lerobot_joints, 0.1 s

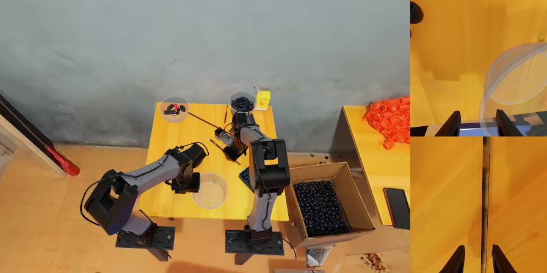R joints 8 107 66 -40 -9 -39, 351 -116 26, 13 18 -97, 74 -67 -3, 34. L joints -38 79 47 -53 8 -40, 169 47 62, -3 -13 -99, 3 -99 13, 42. Camera -187 -27 1000, 54 2 -84, 5 -100 0
{"right_j1.pos": 8.2, "right_j2.pos": 106.6, "right_j3.pos": 65.9, "right_j4.pos": -39.6, "right_j5.pos": -8.8, "right_j6.pos": -38.8, "right_grip.pos": 37, "left_j1.pos": -38.2, "left_j2.pos": 79.5, "left_j3.pos": 46.9, "left_j4.pos": -53.0, "left_j5.pos": 7.6, "left_j6.pos": -39.8, "left_grip.pos": 45}

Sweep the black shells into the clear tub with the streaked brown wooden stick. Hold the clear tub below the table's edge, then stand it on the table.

{"right_j1.pos": 7.8, "right_j2.pos": 107.5, "right_j3.pos": 64.7, "right_j4.pos": -35.8, "right_j5.pos": -8.8, "right_j6.pos": -38.6, "right_grip.pos": 36, "left_j1.pos": -38.7, "left_j2.pos": 80.6, "left_j3.pos": 45.7, "left_j4.pos": -49.1, "left_j5.pos": 7.4, "left_j6.pos": -40.3, "left_grip.pos": 45}
